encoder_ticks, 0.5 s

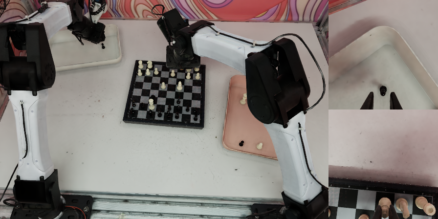R joints 37 132 108 -41 17 31, 465 -20 60, 50 1 -86, 2 -100 0, 9. L joints 0 136 113 -37 11 20, 580 277 56, 50 -18 -85, -37 -93 -2, 17. Camera -126 1 708, 53 4 -85, 5 -100 -1
2470,3546,3281,1577,2240,2403,9,2047,3590,3337,1628,2173,2273,17

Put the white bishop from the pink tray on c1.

2470,3552,3276,1584,2238,2404,0,2048,3624,3334,1638,2177,2277,16
